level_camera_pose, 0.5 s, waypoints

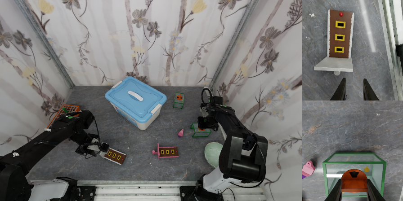R 314 719 391, -1 97 24, 100 0 3, 38. L -281 703 231, 23 96 -16, -29 -9 -95, 28. Camera 803, 0 77 63, 100 -1 0
R579680348499597524600500503038 L430676308523596484471491405028

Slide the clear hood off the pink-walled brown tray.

R579680348499597524600500503020 L429678316524597493466501406028
